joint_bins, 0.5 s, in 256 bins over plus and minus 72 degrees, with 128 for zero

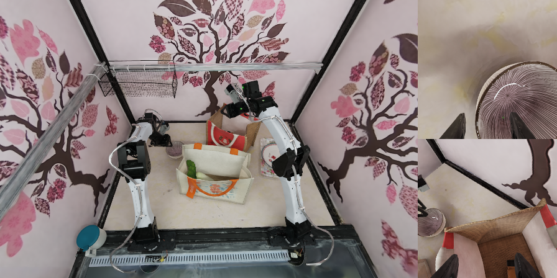R joints 20 132 147 -56 -21 -6, 540 -48 301, 54 58 -61, 64 -76 -15, 56. L joints 5 130 109 -57 21 17, 491 293 75, 22 -33 -92, -26 -93 26, 41. Camera -131 68 878, 64 -2 -77, -3 -100 1

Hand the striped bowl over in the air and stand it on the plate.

128 127 125 130 128 128 151 127 132 124 136 127 125 107
